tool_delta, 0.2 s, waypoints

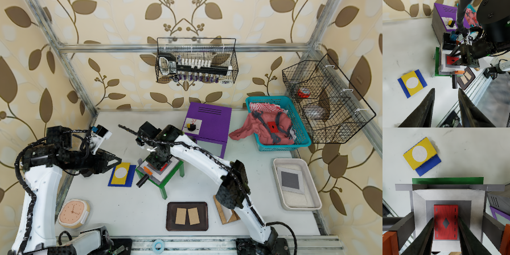R -147 737 412, -27 95 18, 58 1 81, 39. L -280 624 364, 61 67 41, 75 -34 -56, 40. Camera 907, -1 78 63, 100 1 0

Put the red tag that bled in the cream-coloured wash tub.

R502501486499501500487 L500500500500500500501
